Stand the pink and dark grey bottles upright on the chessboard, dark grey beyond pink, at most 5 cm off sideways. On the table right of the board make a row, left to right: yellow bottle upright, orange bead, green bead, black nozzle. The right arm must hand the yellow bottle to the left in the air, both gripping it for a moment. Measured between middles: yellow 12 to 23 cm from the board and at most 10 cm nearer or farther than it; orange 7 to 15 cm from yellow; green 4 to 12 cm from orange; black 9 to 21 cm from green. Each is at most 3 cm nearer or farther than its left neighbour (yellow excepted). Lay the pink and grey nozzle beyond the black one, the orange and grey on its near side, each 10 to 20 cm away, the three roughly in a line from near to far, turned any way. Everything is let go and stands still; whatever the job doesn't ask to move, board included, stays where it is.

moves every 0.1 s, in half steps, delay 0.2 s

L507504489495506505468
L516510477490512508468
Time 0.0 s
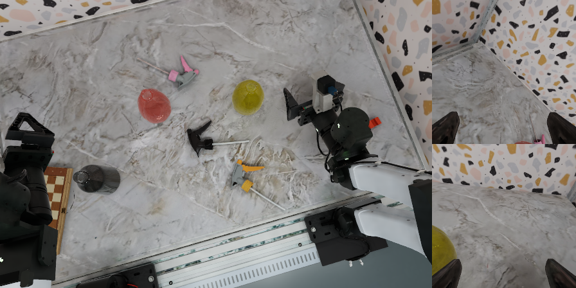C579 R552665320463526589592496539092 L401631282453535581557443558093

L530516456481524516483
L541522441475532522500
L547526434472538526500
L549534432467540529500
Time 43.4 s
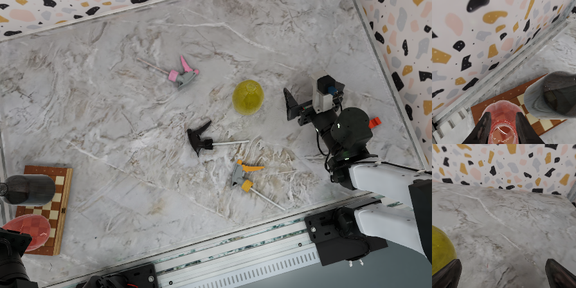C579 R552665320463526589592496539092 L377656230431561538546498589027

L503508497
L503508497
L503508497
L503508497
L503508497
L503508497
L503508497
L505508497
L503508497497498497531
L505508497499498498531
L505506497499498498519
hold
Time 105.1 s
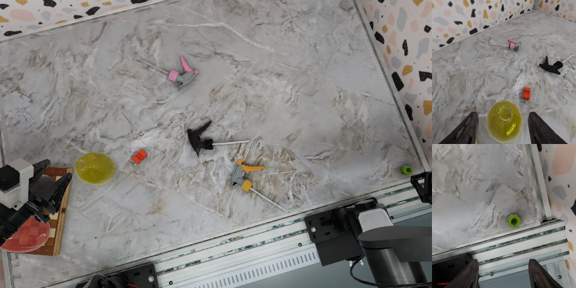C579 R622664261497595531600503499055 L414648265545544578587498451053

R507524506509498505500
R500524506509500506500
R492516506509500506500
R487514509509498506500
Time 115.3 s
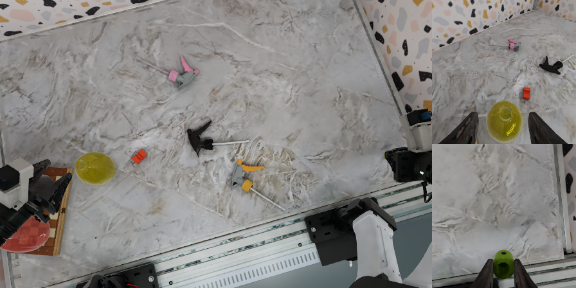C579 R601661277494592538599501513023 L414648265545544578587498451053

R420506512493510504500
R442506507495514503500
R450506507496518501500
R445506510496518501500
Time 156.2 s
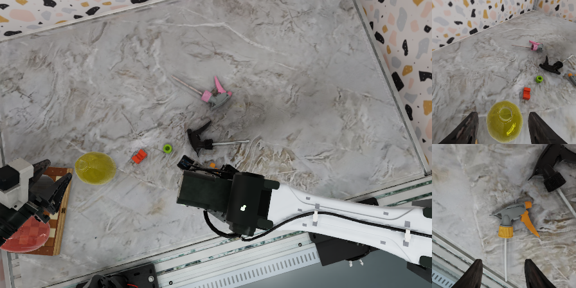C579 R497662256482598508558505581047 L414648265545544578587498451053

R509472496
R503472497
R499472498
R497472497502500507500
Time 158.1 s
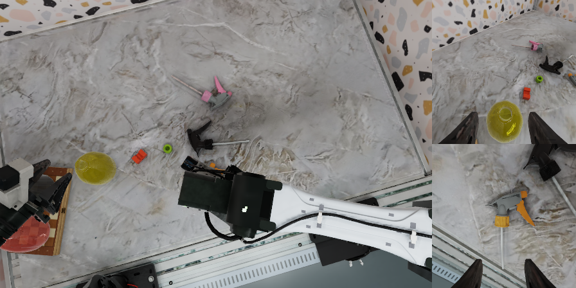C579 R500660255487599507558502581047 L414648265545544578587498451053

R496476499500500506500
R497478497500500506500
R497480497500500506500
R499480498500500506500
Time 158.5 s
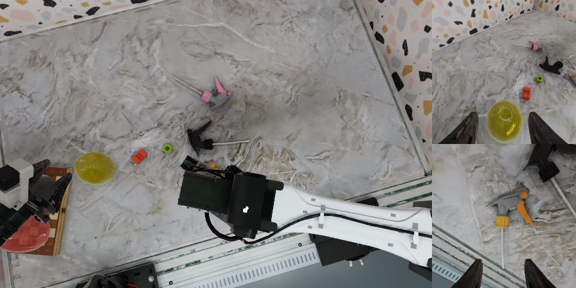C579 R500659255486599507558503581047 L414648265545544578587498451053

R499480498500500506500
R499480498
R499482498
R499482498
R499482498
R499482498
R499482498
R499484498
R499488498
R499494498
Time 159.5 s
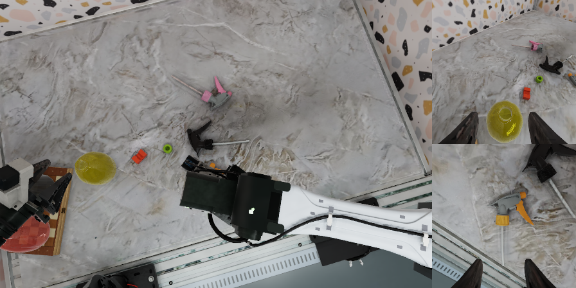C579 R501657255484598507558503581047 L414648265545544578587498451053

done
